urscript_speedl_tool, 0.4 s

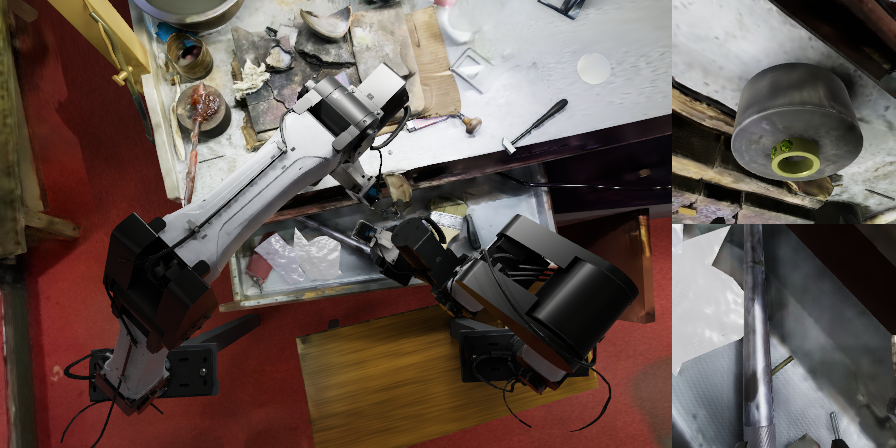R 90 847 67, -47 83 31, 47 -6 88, 38. L -42 668 204, -27 94 23, -65 0 -76, 52. Camera 753, 0 99 12, 100 0 0

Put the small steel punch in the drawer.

speedl(in_tool([-0.020, 0.053, -0.104, 0.00, -0.07, 0.08]), a=5) # right
rq_move(152) # right
speedl(in_tool([-0.017, 0.009, -0.013, -0.02, 0.02, -0.05]), a=5) # left
rq_move(113) # left
